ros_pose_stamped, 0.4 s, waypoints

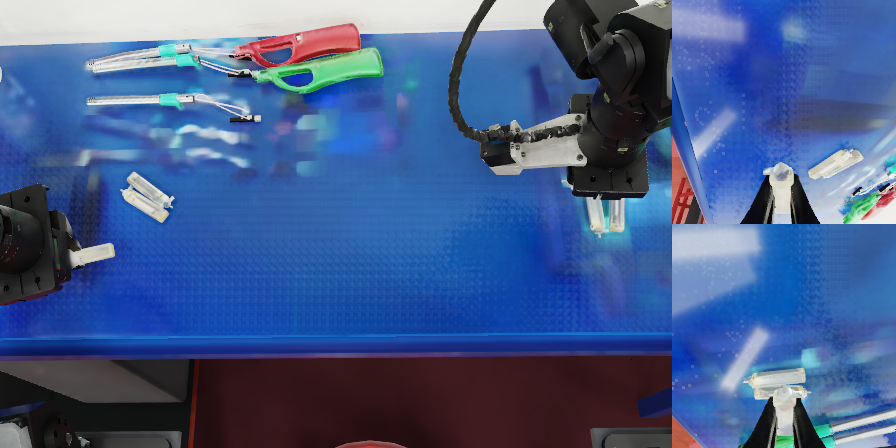R 282 -217 60, 4 -8 -100, 99 -9 5, 13. L 209 316 57, 20 -15 -97, 96 21 17, 13. Camera -32 15 702, 39 4 -92, 0 -100 -5
right_pose: {position: {x: 0.2821, y: -0.2169, z: 0.0595}, orientation: {x: 0.737, y: 0.674, z: -0.011, w: 0.044}}
right_gripper: {position: 0.0134}
left_pose: {position: {x: 0.2088, y: 0.3160, z: 0.0574}, orientation: {x: 0.627, y: 0.769, z: 0.006, w: 0.125}}
left_gripper: {position: 0.0134}

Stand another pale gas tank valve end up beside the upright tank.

right_pose: {position: {x: 0.2810, y: -0.1599, z: 0.0885}, orientation: {x: 0.780, y: 0.582, z: 0.218, w: -0.075}}
right_gripper: {position: 0.0000}
left_pose: {position: {x: 0.2258, y: 0.2401, z: 0.0811}, orientation: {x: 0.815, y: 0.512, z: 0.073, w: 0.261}}
left_gripper: {position: 0.0000}
